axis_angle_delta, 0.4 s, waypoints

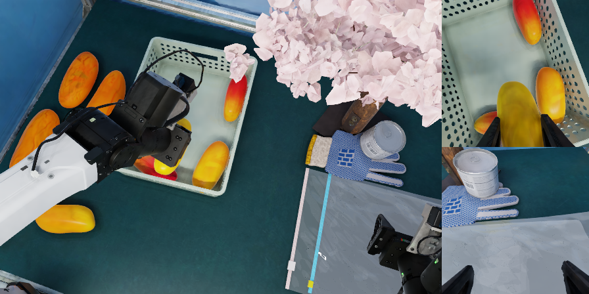R 371 -309 59, 81 1 -59, 1 -100 -1, 92. L 386 173 141, 46 -11 -88, -23 -97 0, 42. Camera 161 6 762, 35 11 -93, 31 -95 0

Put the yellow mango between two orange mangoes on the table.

right gripper: 9.2
left position: -16.4 -0.3 0.6; rotation: 0.15 0.00 0.99 3.1; gripper: 0.0
